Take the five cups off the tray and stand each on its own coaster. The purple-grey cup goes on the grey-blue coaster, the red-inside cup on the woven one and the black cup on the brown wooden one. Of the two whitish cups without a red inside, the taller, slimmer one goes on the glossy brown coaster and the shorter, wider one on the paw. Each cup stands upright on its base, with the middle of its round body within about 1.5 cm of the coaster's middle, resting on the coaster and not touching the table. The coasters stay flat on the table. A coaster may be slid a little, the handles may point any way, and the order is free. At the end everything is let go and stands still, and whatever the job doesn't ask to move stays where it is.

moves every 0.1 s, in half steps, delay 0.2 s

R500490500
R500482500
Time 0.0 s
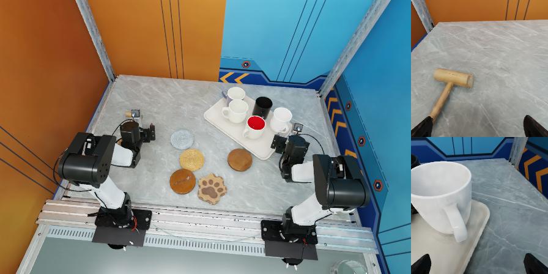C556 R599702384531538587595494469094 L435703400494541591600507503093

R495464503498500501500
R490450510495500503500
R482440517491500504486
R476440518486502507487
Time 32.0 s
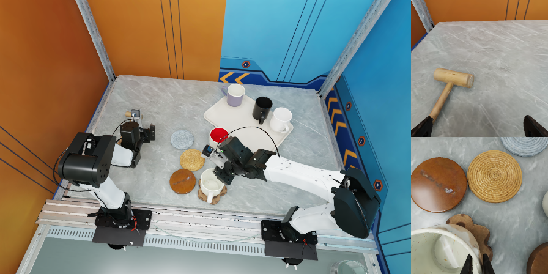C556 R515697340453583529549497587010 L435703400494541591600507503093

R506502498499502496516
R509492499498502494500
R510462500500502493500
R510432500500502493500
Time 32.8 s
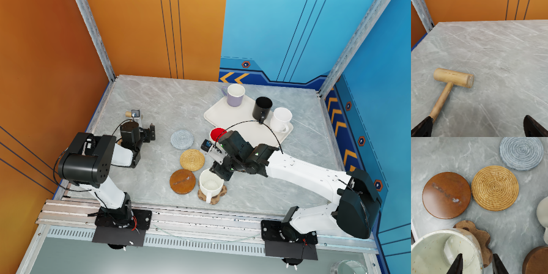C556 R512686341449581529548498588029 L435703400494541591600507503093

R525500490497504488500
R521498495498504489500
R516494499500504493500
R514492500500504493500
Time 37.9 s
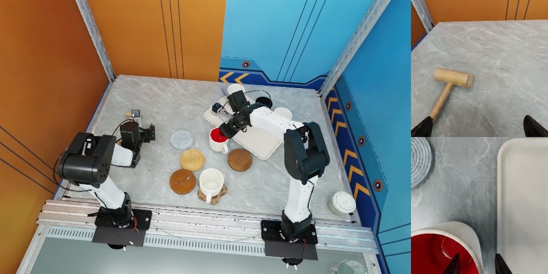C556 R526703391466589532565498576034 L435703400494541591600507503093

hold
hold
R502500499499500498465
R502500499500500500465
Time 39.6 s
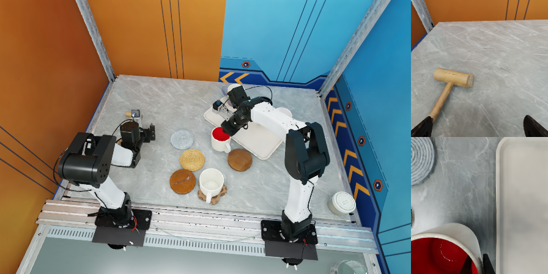C556 R527699389470591527566499575011 L435703400494541591600507503093

R490458514512498507490
R494474509508498504490
R495494503
R497506502
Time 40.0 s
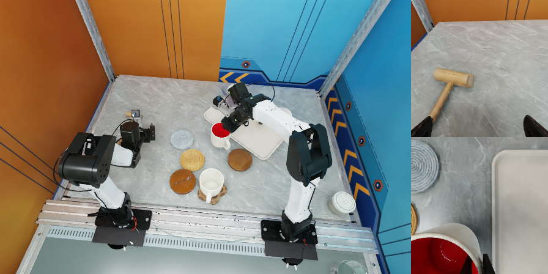C556 R527692391467589532566497575011 L435703400494541591600507503093

R497506502
R497506502
R497506502
R497506502
R497506502
R497506502
R498506501
R498506501
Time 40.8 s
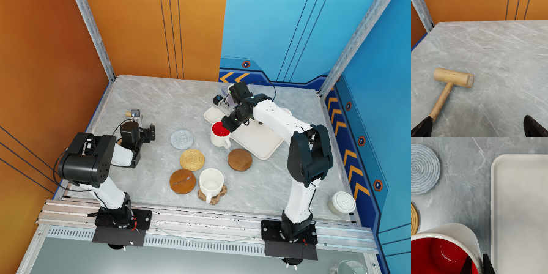C556 R526691391467589533566497575011 L435703400494541591600507503093

R498506501
R500508500
R500506500
R500504500
hold
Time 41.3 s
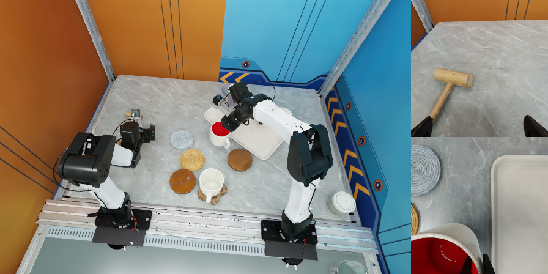C556 R526692391467589532566497575011 L435703400494541591600507503093

hold
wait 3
R474502479
R447502461
R408506432
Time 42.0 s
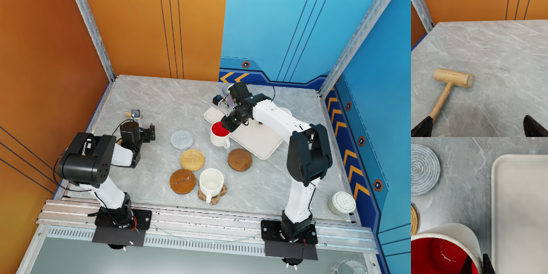C556 R526692391467589532565497576011 L435703400494541591600507503093

R387508412
R394514408499510498490
R408512417499514498490
R444526449501518497490
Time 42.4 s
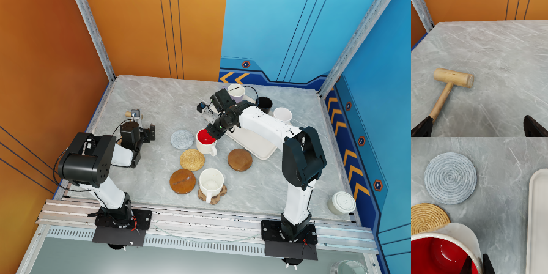C556 R505693378464589529559498580011 L435703400494541591600507503093

R470540474502520496490
R500546500502520496490
R514548507503518493490
R518538509503514493490
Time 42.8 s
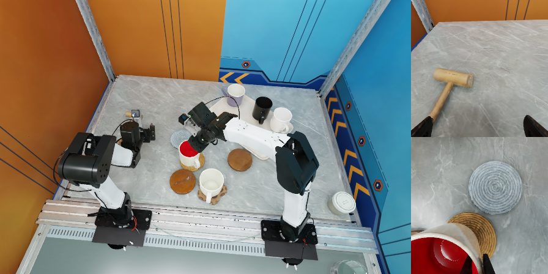C556 R493695369463588529561500579011 L435703400494541591600507503093

R516526509504510495490
R514520510503508498490
R517520508502508496490
R518520505501508494490
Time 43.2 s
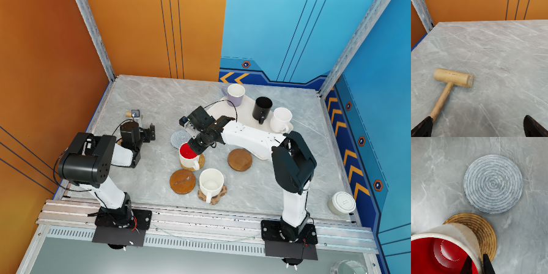C556 R494698369464588530563499578011 L435703400494541591600507503093

R517518503501508494490
R517518503501508494490
R517518503501508494490
R517516503501506494490
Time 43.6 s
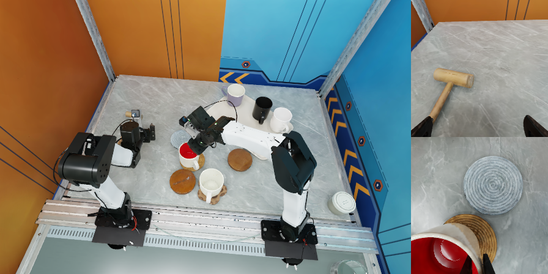C556 R494699369464588531563499577011 L435703400494541591600507503093

R511508502
R505502504
R502498503
hold
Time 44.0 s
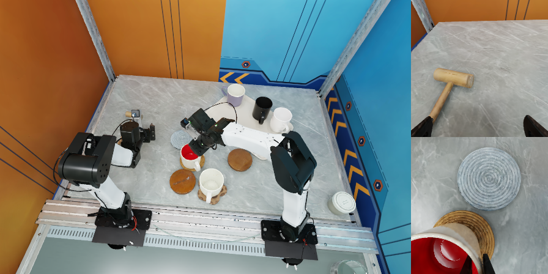C556 R496701369467589532565497576011 L435703400494541591600507503093

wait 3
R505498504
R510496508
R514496510
R513494508
